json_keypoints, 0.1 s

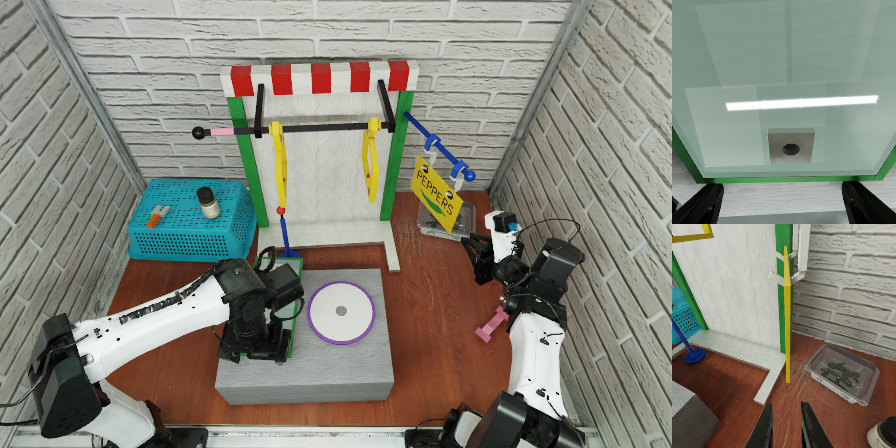R 350 -345 268, 87 43 -26, 45 -89 0, 19. L 138 92 154, -14 0 -99, -4 -100 1, 82. Camera -115 -57 903, 62 0 -78, 0 -100 1
{"right": {"points": [245.8, -396.8, 299.2, 340.9, -327.5, 268.4, 358.3, -362.5, 268.5]}, "left": {"points": [155.2, 92.4, 273.2, 136.0, 41.3, 154.7, 140.3, 143.2, 154.0]}}

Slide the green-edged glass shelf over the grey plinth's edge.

{"right": {"points": [245.8, -396.8, 299.2, 340.5, -326.8, 268.4, 358.6, -363.0, 268.4]}, "left": {"points": [173.8, 89.9, 272.1, 160.9, 39.1, 152.5, 169.0, 141.9, 152.4]}}
